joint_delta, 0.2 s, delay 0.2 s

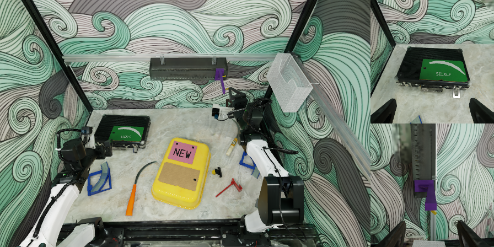R joints 0 87 64 25 -15 -92, 492 -257 363, 96 26 4, -5 1 100, 64. L joints 6 53 39 -10 5 2, 338 324 228, 91 1 -42, 0 -100 -1, 91. Camera -126 -55 908, 64 0 -77, -1 -100 0

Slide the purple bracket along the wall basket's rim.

R520596597504520510499
